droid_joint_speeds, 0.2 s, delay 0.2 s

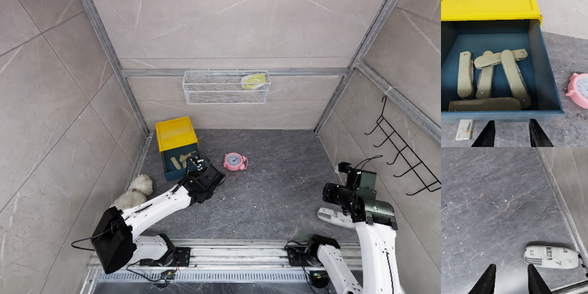R joints -14 40 54 -64 1 1, 190 -354 228, 62 -17 -77, -26 -97 0, 33. L joints -45 73 51 -34 -50 -47, 303 181 191, 79 29 -54, 32 -95 -2, 34. Camera -135 70 875, 65 1 -76, 0 -100 -1

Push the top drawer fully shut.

[0.00, 0.00, 0.00, 0.00, 0.00, 0.00, 0.64, 0.17, 0.04, 0.01, 0.37, 0.20, 0.37, 0.64]
